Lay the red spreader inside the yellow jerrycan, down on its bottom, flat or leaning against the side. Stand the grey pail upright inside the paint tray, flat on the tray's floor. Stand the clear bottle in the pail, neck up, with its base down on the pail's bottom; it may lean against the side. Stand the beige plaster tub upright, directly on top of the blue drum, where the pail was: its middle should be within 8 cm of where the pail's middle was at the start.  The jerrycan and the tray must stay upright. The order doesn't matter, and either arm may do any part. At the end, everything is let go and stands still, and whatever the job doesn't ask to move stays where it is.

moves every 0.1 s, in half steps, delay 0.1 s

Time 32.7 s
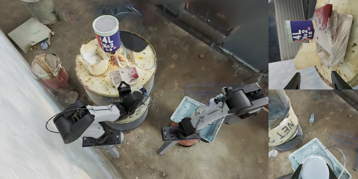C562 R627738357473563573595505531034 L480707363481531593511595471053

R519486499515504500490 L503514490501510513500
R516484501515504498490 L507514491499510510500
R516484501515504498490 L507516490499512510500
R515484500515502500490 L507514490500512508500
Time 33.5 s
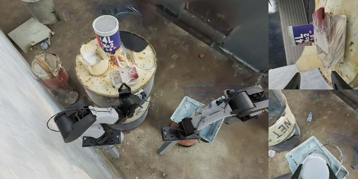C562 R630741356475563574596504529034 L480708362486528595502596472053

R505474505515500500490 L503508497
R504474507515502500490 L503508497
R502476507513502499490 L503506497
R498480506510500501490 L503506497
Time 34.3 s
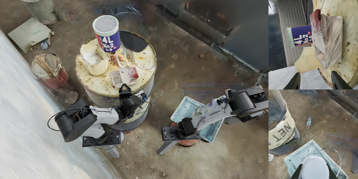C562 R630738356475558578596503528034 L481709361487529595501596471053

R500494500
R501494498
R500496500
hold
hold
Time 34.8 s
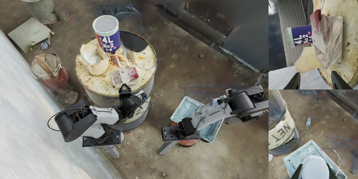C562 R631737357476558578596502528034 L481709361487529595502596471053

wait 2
R498526499 L504518514
R498550499 L509538526
R494576498 L508556538496502507500
R485602496497500512490 L501560546495502511500
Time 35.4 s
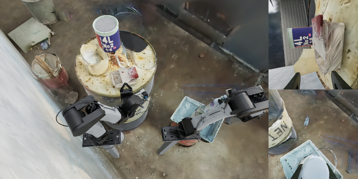C562 R633740357479558579596496528034 L483713365488527596507596474053

R475614493496500515490 L497540549494502513500
R475612493496500513490 L497522549492504512500
R479606494497500512490 L506500537498506506489
R479606494497500512490 L515490527501506502489
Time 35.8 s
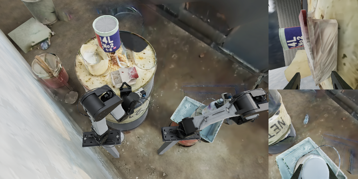C562 R632755357478558579596498528034 L480719371486529595503596471047

R483606495497500510490 L516494517499506504487
R488604497498500508490 L510492515499502502491
R494600498 L508492515502500501487
R494600498 L508490515502500501491
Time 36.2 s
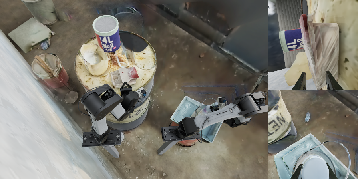C562 R631771357477558578596500528034 L482719372488529595502596471028

R492588498498500506490 L507492512502500501488
R488576497498500506490 L504496507500500500491
R488564497498500506490 L499500504499500502478
R490560497 L499500502499500502482
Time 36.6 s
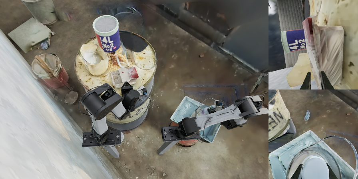C562 R631779357477558578596500528034 L482718373488529595502596471002

R488546497
R487536496
R487528496 L499470504501498496500
R487528496 L496440505500498494500
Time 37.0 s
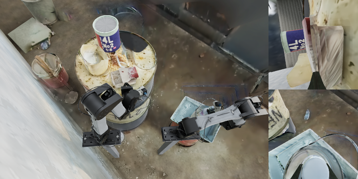C562 R631781357477558578596500528034 L482717374487531594499595469002

R487528496 L485416515501492475499
R487528496 L482402528506484458499
R487522496 L490420528510486457499
R490512497497500503530 L489426532509484453499
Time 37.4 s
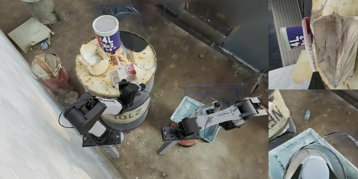C562 R630784356475558578596503528034 L479707376484534593510594467001

R498504499498500499530 L478432535503484451499
R502500499498500499524 L481436532506486456499
L481424536510486451499
L475430537503484451499
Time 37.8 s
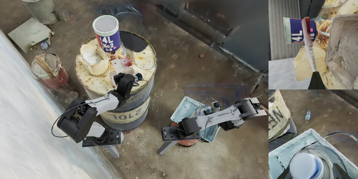C562 R630784357476557579596502528062 L474700381482539590528590466001

L479440531504486457499
R506482479 L477430537507484452499
R511460462 L469430537502484449499
R523438448 L462430537502480449499
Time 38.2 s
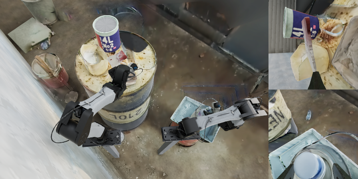C562 R628783354473557578596508527062 L466694386480547586547582466001

R539420449500498485500 L469430535504482449499
R538422455501496484500 L477440529502486455499
R535422481501494484520 L476450526499486458499
R536420504500494485520 L478456527497486460499
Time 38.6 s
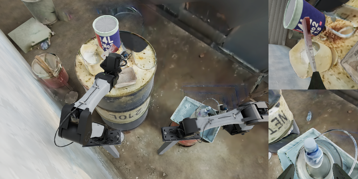C562 R633770347475556579596506526077 L458684391481555581567568470001

R538418519499494487509 L476462525496484462499
R540418526499496489511 L470458527496482457499
R534422533500496494511 L463454529493478452499
R521446527499498498505 L457450534491476450499
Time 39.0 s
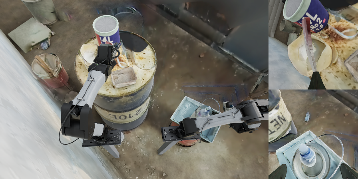C562 R639760349476557578596502528092 L450680395482565573582552475001

R514466516 L459450534494476448499
R506480508 L460452532494476448499
R504484507 L462456531491478450499
R504484507 L482466526496486463499
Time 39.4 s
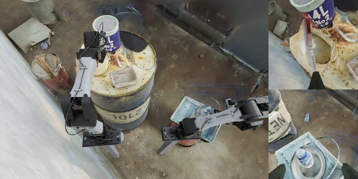C562 R639758350476557578596502528092 L440674399487575565594530484001

R504482507 L487470525499486466499
R505484505 L489472518497488468499
R505488504 L480472519498486470499
R502494501 L485474517500488477499
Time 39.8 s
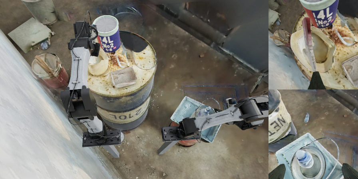C562 R640756351476558578596502528092 L437671401492579561598517490001

L492478514500492479499
L494482513499492481499
L492484512501492484499
L492484512500494485499
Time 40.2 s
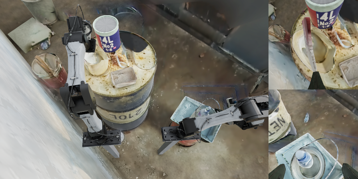C562 R640756351476558578596502528092 L434669402496581559599509494001

L493484510500494485499
L490484512500494485499
L495486509499494487499
L500490508502496492499
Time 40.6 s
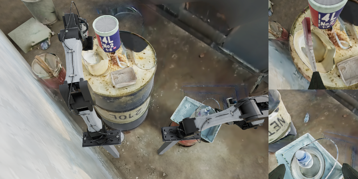C562 R640756351476558578596502528092 L432668403499582557600503498001

L505492505504498495499
L505492504
L505492504
L505492504
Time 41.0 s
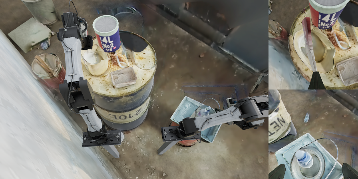C562 R640756351476558578596502528092 L432667403500582557600502498001

L503492503
L503494503
L501494502
L501494502
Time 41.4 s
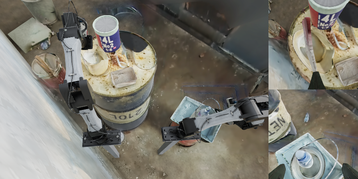C562 R640756351476558578596502528092 L432667404500582557600500499001

L501494502
L501496502
hold
hold
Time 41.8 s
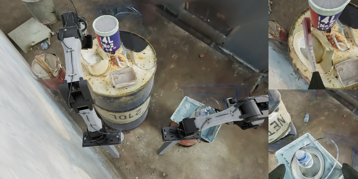C562 R640756351476558578596502528092 L432667404500581558600501499001

hold
L503524505490500499499
L505548512482500499499
L506572516473500501499
L510592517466500501499
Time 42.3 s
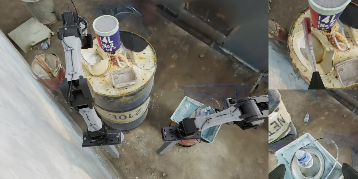C562 R640756351476558578596502528092 L433673406502586551600499498001

L510592517466500503499
L508586517468500503499
L504584514467498505499
L503584511469498506499
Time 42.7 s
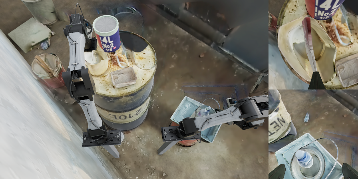C562 R640756351476558578596502528092 L435685409504593538600497498001

L502588509469498508499
L501590504471498508499
L499580502477498508499
L497568497484500506499
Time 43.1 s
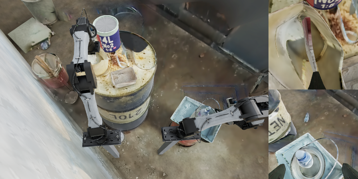C562 R640756351476558578596502528092 L436698411503597525600497498001

L495554495490500506499
L497556489490500506499
L497552481488500505499
L498538479488500505499
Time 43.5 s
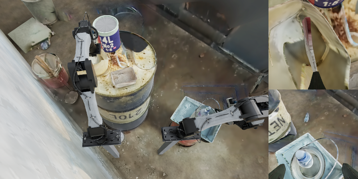C562 R640756351476558578596502528092 L435704413503597525600498498001

L499526481490500506499
L499520483490500506499
L499520483490500506499
L499520483491500504499
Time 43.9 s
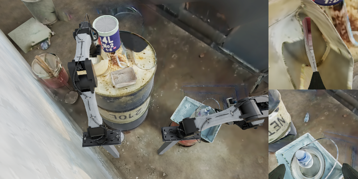C562 R640756351476558578596502528092 L435704412502597524600498498001

L500518485491500504522
L499514487493500502522
L499512489493500502514
L500506494
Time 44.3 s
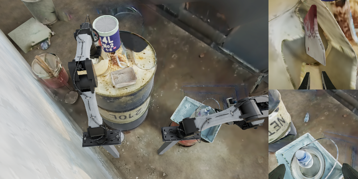C562 R640756351476558578596502528092 L435706411501598521600500498022

L502472492
L503444488502502499500
L515418498515518500500
L524402509527532499500
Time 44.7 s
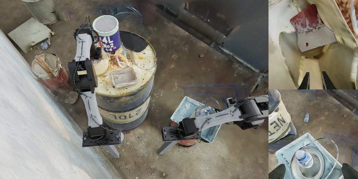C562 R640756351476558578596502528092 L436704407501599516600499498022

L541400503532546499500
L552404498532552499500
L566426487528556496506
L572452481524558496506
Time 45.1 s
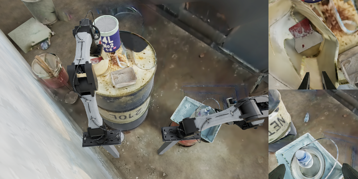C562 R640756351476558578596502528092 L441693406504596527597503477025

L577472472520560495507
L576478465520560495505
L577486457518560495506
L574492452518560495500
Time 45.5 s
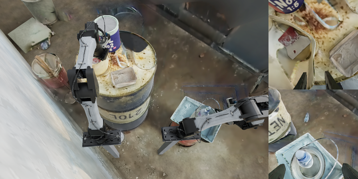C562 R640756351476558578596502528092 L453694399513594531586505449034

L573500448516558494506
L569506447514558494505
L567512446515556492506
L565514446513554491500
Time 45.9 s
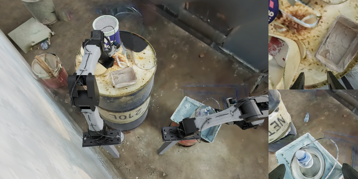C562 R640756351476558578596502528092 L462699389521593529569506428042

L564516443512554493500
L563514447512552493500
L547502466511538491500
L542500470511534491500
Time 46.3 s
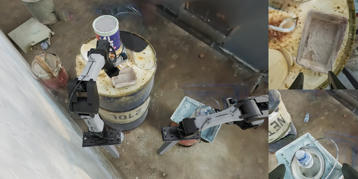C562 R640756351476558578596502528092 L469704381527593524553507416042

L539500474511530491500
L542502470508532492500
L535496479509526490500
L532492484511522491500
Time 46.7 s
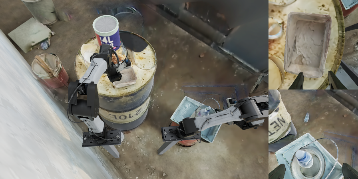C562 R640756351476558578596502528092 L473708376530593521543507410042

L529490487509520490500
L528488489509518490500
L526490491509518490500
L524490490508516492500
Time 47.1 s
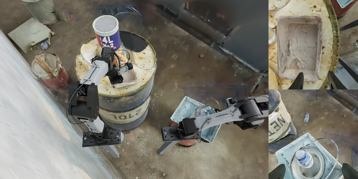C562 R640756351476558578596502528092 L475710374532593520537507407042

L524488490509516490500
L526488491509516490500
L523486494507512490500
L519482499507510490500
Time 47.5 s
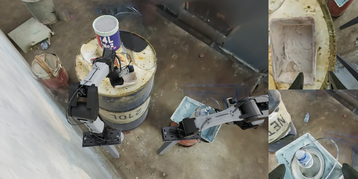C562 R640756351476558578596502528092 L476711372533593519532508406042

L516480502507508490500
L516480502507506491500
L515480504507506491500
L513480504507506491500
